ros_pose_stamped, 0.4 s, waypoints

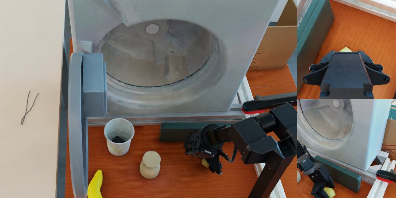R 198 0 25, 18 -40 -90, -92 -40 -1, 45. Camera -207 247 842, 58 -10 -81, -6 -99 9
pose: {position: {x: 0.1979, y: -0.0004, z: 0.0251}, orientation: {x: 0.815, y: -0.534, z: 0.189, w: 0.120}}
gripper: {position: 0.0455}

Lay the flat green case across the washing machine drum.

pose: {position: {x: 0.2008, y: 0.0081, z: 0.0776}, orientation: {x: 0.804, y: -0.561, z: 0.169, w: 0.104}}
gripper: {position: 0.0454}
